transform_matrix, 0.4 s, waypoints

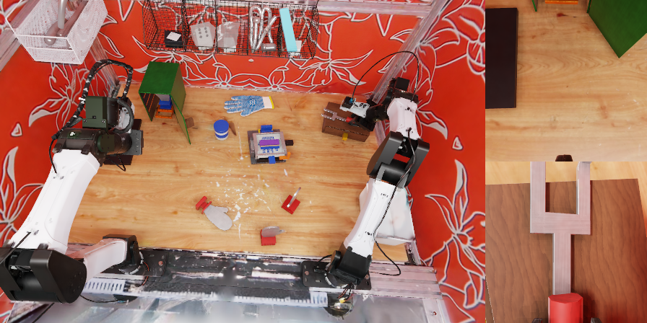R 558 -420 73, 43 32 -84, 88 -35 32, 30. L 299 310 217, 57 2 -82, 2 -100 0, 0. Camera -118 -13 857, 50 1 -86, 6 -100 2
right matrix: 0.189 0.880 0.435 0.558 0.879 -0.349 0.325 -0.420 0.438 0.321 -0.840 0.073; gripper: 0.030
left matrix: 0.818 0.023 0.574 0.299 0.017 -1.000 0.016 0.310 0.574 -0.003 -0.819 0.217; gripper: 0.000

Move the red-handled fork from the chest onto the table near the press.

right matrix: 0.200 0.884 0.423 0.559 0.883 -0.349 0.312 -0.422 0.424 0.312 -0.850 0.063; gripper: 0.029
left matrix: 0.817 0.019 0.577 0.295 0.015 -1.000 0.011 0.310 0.577 0.000 -0.817 0.216
